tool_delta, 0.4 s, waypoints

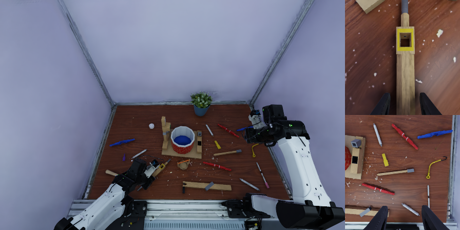R 367 627 366, 1 92 40, 100 -1 0, 50. L -144 871 261, 37 86 36, 70 0 -72, 43. Camera 895, -2 77 64, 100 3 0

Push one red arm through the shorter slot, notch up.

R500500500500500500500 L490501505501498501501
